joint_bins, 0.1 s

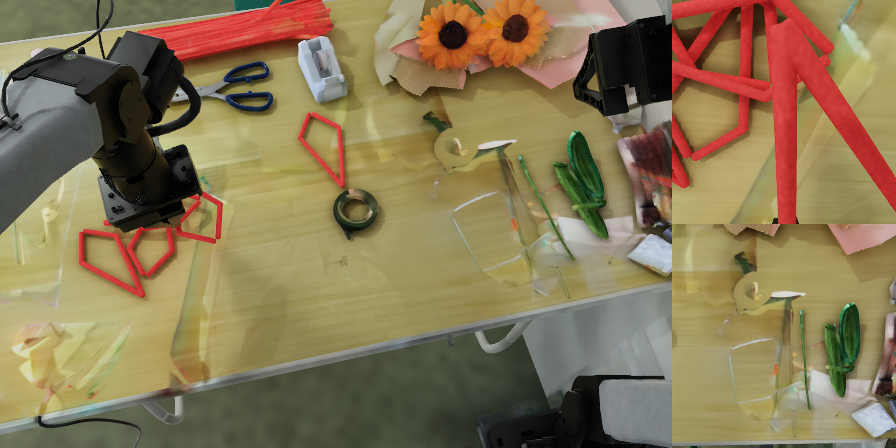R joints -13 78 99 -83 -5 -11, 280 -358 308, 47 -2 -88, -1 -100 1, 92. L joints -29 117 98 -68 5 -38, 346 103 93, 0 -10 -99, 15 -98 10, 2. Camera -4 1 703, 44 -13 -89, -23 -97 3

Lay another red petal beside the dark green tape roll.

128 128 128 128 128 128 255 120 128 129 129 127 124 4
